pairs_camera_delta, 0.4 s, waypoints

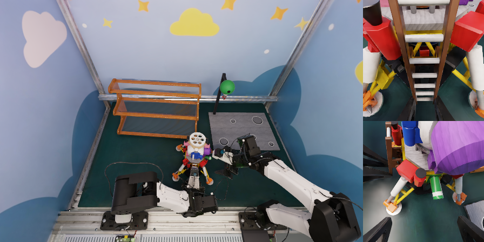R 181 203 819, -65 25 72, 24 -82 51, 88. L 56 286 832, 8 -35 93, 99 9 -5, 26. Camera 882, 2 -64 -77

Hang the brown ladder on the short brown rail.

R: position x=+0 y=+0 z=+0 grip=+1 | L: position x=+1 y=+7 z=+3 rotation rx=-3.9 ry=-0.6 rz=-0.2 grip=-13
